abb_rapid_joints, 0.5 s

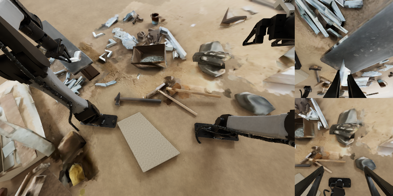R joints -12 77 97 -84 -7 -11, 272 -350 310, 45 3 -89, 1 -100 -2, 93. L joints 37 106 100 -85 8 -68, 284 494 177, 7 -12 -99, 96 26 3, 17. Camera -88 -4 575, 40 9 -91, 11 -99 -6
T_ROB_R: MoveAbsJ [-12.1,76.8,97.1,-84.2,-6.9,-11.3], vmax, fine, tool0;
T_ROB_R: g_MoveTo 93.2;
T_ROB_L: MoveAbsJ [36.9,106.2,100.4,-85.4,7.9,-68.3], vmax, fine, tool0;
T_ROB_L: g_MoveTo 16.6;

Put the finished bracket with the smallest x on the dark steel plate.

T_ROB_L: MoveAbsJ [36.7,108.1,98.0,-82.6,7.6,-68.9], vmax, fine, tool0;
T_ROB_L: g_MoveTo 35.1;
